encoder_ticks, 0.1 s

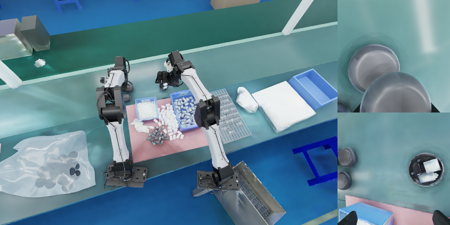R joints 26 145 143 -61 -21 21, 501 87 108, 22 51 -83, 23 -86 -46, 85. L joints 10 127 100 -39 -10 -84, 513 345 46, 37 24 -90, 92 5 40, 60. Camera -151 32 940, 48 1 -88, 7 -100 2
2348,3697,3675,1357,1814,2289,85,2157,3494,3186,1609,1938,1088,60

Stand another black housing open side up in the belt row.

2317,3634,3630,1323,1611,2468,85,2148,3393,3030,1887,2104,1143,49
